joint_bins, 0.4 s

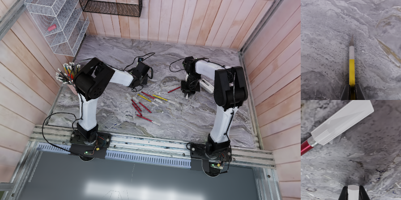R joints 21 115 78 -60 -2 20, 311 -184 19, -13 0 -99, 0 -100 0, 11. L joints -34 113 58 4 -22 -24, 414 107 15, 69 -1 -72, -2 -100 -1, 6. Camera -192 -1 850, 47 3 -88, 11 -99 2

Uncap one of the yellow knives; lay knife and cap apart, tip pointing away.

128 128 128 128 128 128 0 128 128 128 128 128 128 0
